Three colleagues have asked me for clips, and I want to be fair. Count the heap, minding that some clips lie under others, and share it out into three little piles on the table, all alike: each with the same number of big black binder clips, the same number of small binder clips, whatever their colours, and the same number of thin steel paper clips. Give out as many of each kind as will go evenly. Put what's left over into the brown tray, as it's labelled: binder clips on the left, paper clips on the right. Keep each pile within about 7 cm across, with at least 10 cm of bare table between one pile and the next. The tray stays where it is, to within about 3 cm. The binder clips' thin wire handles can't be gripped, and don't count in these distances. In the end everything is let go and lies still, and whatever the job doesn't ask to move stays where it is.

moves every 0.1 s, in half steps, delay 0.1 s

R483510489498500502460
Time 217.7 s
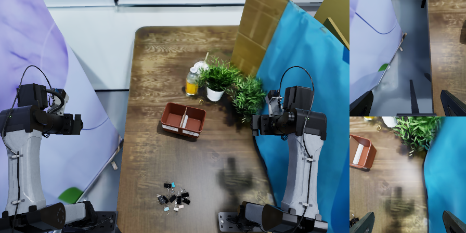C557 R583664348501588547600499500092 L405666351502587549600497501092

R467522478494500502460
R436538455492502506461
R413542438492506506479
R400548425492510508490
R400554425490514510500
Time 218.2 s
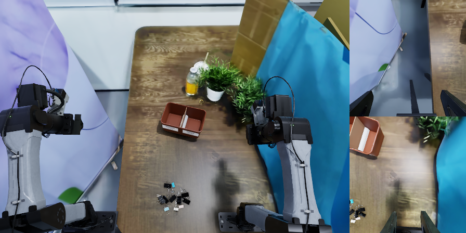C557 R570673340496592539600502506033 L405666351502587549600497501092

R402562425488520509500
R399564427486522509500
R399562429487526511500
R399562433487528511500
R399562431487528513500
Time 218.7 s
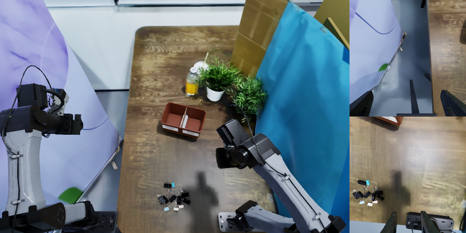C557 R545688323492596525599506508033 L405666351502587549600497501092

R397564431485528513500
R395570431483526511500
R393572429482526509500
R393572427480524509500
R392572423477522511500
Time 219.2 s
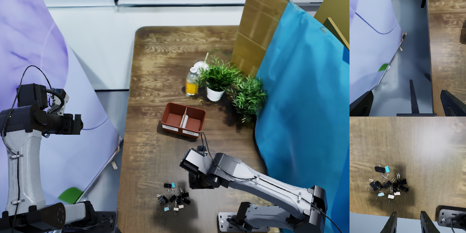C557 R521703308487598516599513503033 L405666351502587549600497501092

R398572423478520509500
R406574425476518509500
R427568440480516505500
R448560453484512503500
R473548469490508502500
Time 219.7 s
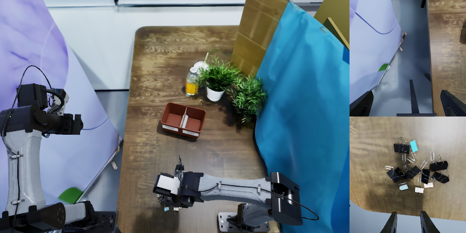C557 R501718295482598505598519494033 L405666351502587549600497501092

R487540481494506502500
R496524490496504500500
R498512492
R496504494
R496502494
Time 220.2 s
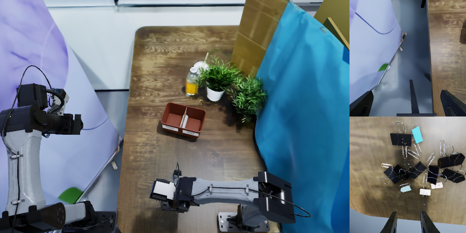C557 R499724292482598503598519491033 L405666351502587549600497501092

R494502494
R494502494
R496502496
hold
hold
hold
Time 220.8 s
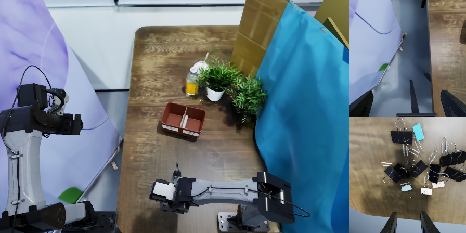C557 R498725292481598502598519491033 L405666351502587549600497501092

R510526492495500488500
R523552483489500475500
R525560483487500473500
R525550489491500476500
R522538493495500480500
R520534497497500482500
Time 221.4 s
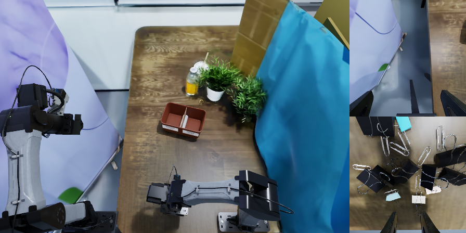C557 R501734289495600497599505490033 L405666351502587549600497501092

R516526497497500486500
R512518499498500490500
R508508500498500494500
R506502500
R506500500
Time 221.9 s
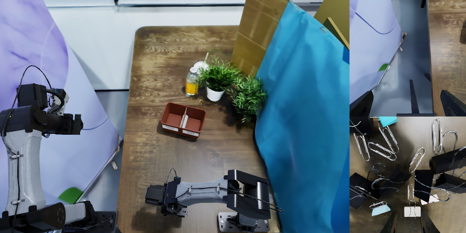C557 R503739289502600495599498490033 L405666351502587549600497501092

R504498500
R504498500
R504498500
hold
hold
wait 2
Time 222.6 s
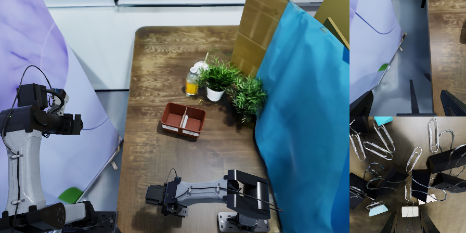C557 R504739289503600495599496490033 L405666351502587549600497501092

hold
R498500502500500500467
R498500502500500500467
R498500502500500502483
R498498502500500502483
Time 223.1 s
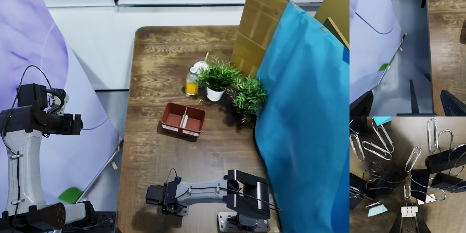C557 R504739289503600495599496490018 L405666351502587549600497501092

R498500500500500500483
R488476501502500510490
R478454503503500520490
R474442505505500526490
R474436505505500528490
R482454503503500520490
R490474502502500510490
R494484502502500506490
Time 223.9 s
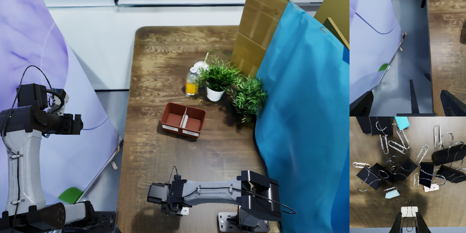C557 R501733289493600496599506490018 L405666351502587549600497501092

R494484502502500506490
R494484502502500506490
R494484502502500506490
R492484502502500508490
R494488502502500506490
R498492502
hold
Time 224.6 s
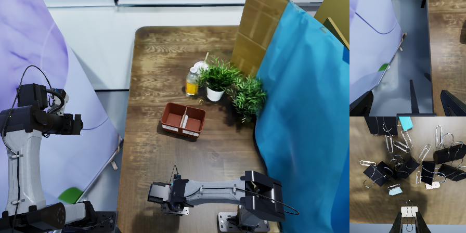C557 R501731289491600497599509490018 L405666351502587549600497501092

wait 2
R479498513502480500490
R461496522504460498490
R436498537504434496490
R428510545504416492490
R424516548506402490490
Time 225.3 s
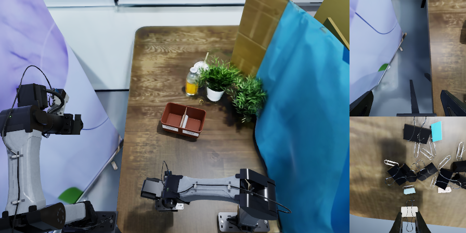C557 R493728293491600497599509509018 L405666351502587549600497501092

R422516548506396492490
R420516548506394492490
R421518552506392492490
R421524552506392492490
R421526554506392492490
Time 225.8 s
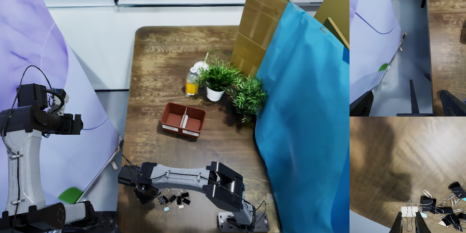C557 R476727301496600496576505565018 L405666351502587549600497501092

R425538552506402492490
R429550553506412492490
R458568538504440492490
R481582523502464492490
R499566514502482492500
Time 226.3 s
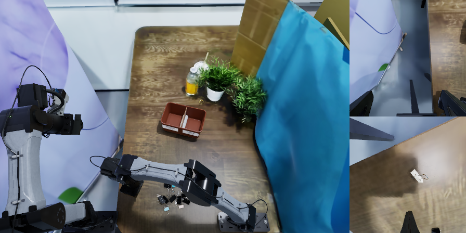C557 R462731309499600499534502594000 L405666351502587549600497501092

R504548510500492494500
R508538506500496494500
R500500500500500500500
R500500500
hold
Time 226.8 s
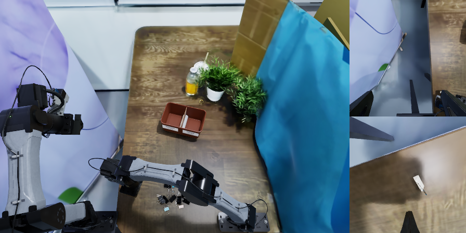C557 R461734309498600500529501596000 L405666351502587549600497501092

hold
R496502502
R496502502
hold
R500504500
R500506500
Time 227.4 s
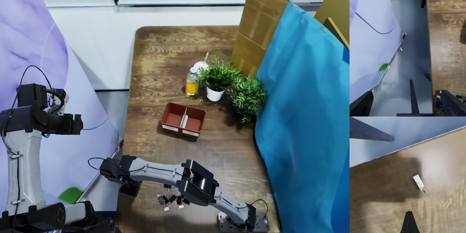C557 R460733310498600500529501596000 L405666351502587549600497501092

R502506500
R498492502498524502532
R496480504498550502532
R490468508498574504519
R485462511498586506500
R481466513496594506500
R481472515494598504500
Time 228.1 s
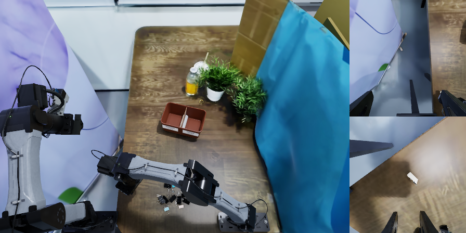C557 R458727310496600500558502582031 L405666351502587549600497501092

R475490523494600504500
R471510525492600502500
R477536523492586500500
R481552519494572500500
R491556514496548498500
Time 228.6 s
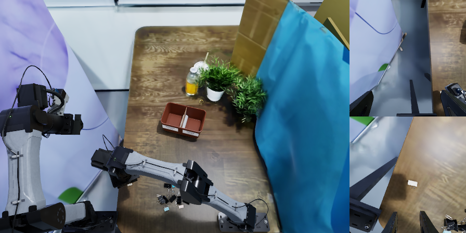C557 R452723315492600501594507535031 L405666351502587549600497501092

R496554510498528498500
R504544508498514494500
R514542505496508490500
R514538505496506490500
R514536505498504492500
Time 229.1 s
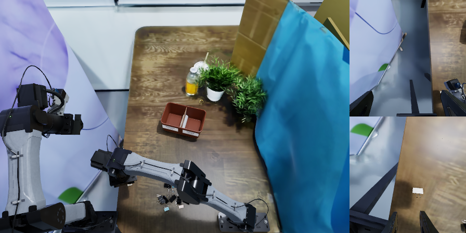C557 R450726316489599502596510525031 L405666351502587549600497501092

R512532503498504492500
R514532503498504492500
R512528503498502492500
R510524502498502494500
R506514502
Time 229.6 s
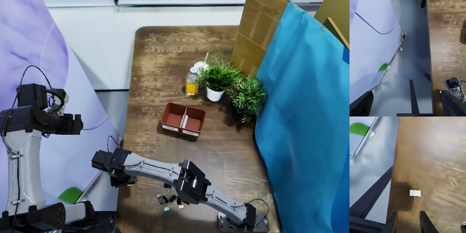C557 R451729316492600501597507523031 L405666351502587549600497501092

R502504500
hold
hold
R500522498498498496500
R500546496496496494500
R502554496496496492500
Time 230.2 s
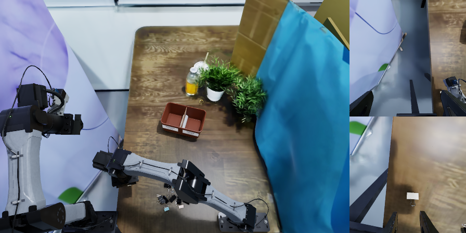C557 R451733316495600500597505523031 L405666351502587549600497501092

R506550494494496490500
R506532494496498492500
R502518494
R500502496
hold
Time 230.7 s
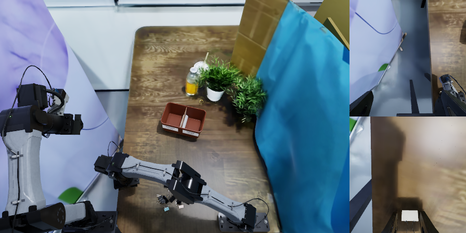C557 R453740316500600499597501523031 L405666351502587549600497501092

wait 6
R500500496498496500469
R500500496498496500469
R498500496498498500483
R498500496498498500483
R498500496498498500483
R494478498500498506490
R488456499502498510490
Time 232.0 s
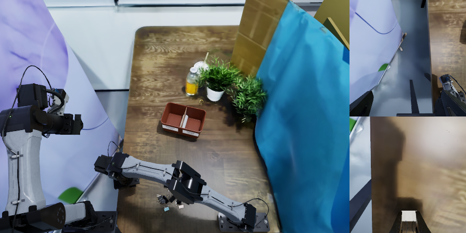C557 R453740316500600499597500523018 L405666351502587549600497501092

R488444501503498512490
R486434501503498514490
R486434501503500514490
R486434501503500514490
R486434501503500514490
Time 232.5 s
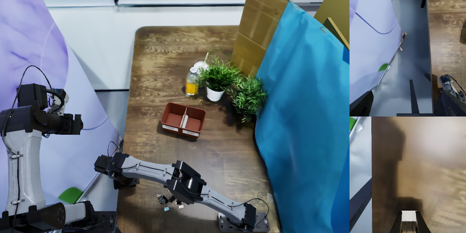C557 R453740315500600499597501524018 L405666351502587549600497501092

R486434503503500514490
R486436503503500514490
R484436503503500514490
R486442503503500514490
R488458503504500510490
R494480502
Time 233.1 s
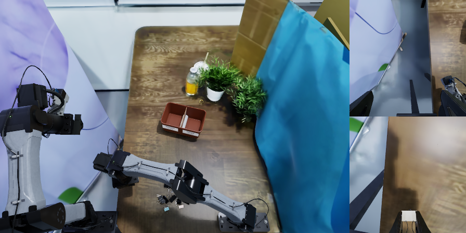C557 R451732316494600500597506524018 L405666351502587549600497501092

hold
R500508500
R500508500
R500508500
R500508500
R500508500
R502510500
R502510500
R502510500
R502510500
R502510500
R502510498
R502510500
R502510500
R502508500
R502508500
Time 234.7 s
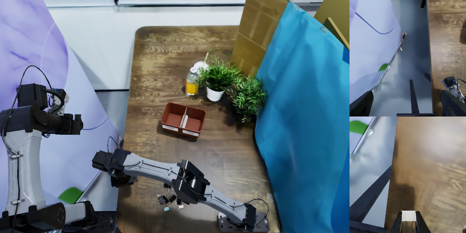C557 R451731316493600500597507524018 L405666351503587549600497501092

R502506500
hold
hold
hold
R512500497502468498490
R522498491502436496490
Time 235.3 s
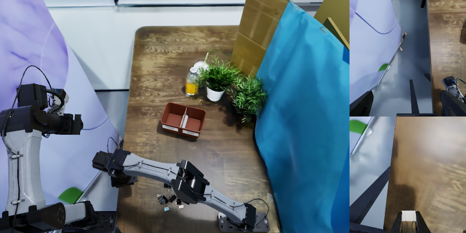C557 R451732316493600500597507525018 L405666351503587549600497501092

R535496486502410492490
R533478484502394496490
R531462485504388500490
R529454485504384504490
R523462489504394506490
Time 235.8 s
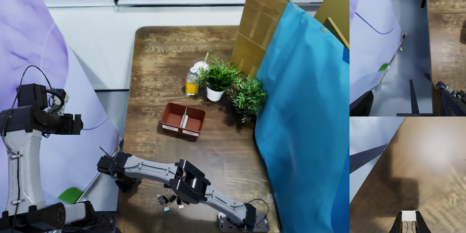C557 R459737313504600497571500571018 L405666351503587549600497501092

R519478489502402504490
R512506491502432504490
R506526490502458506490
R502510490502478506490
R504498490500486502490
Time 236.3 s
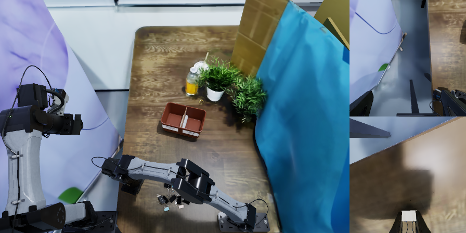C557 R462740312503600499533500594018 L405666351503587549600497501092

R505498488498492500490
R505498488498494500490
R505498488
R505498488
R504498490498496500514
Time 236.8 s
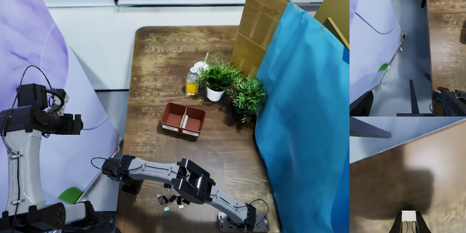C557 R461740312502600500530500595018 L405666351503587549600497501092

R504498490498498500510
R504498490498498500508
R503498488
R502498490
R500500492
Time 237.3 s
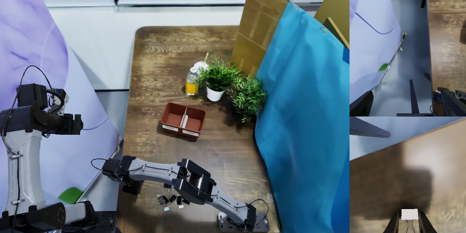C557 R462740312503600501529499596028 L405666351503587549600497501092

R500498494
R500498496
R498498496
hold
hold
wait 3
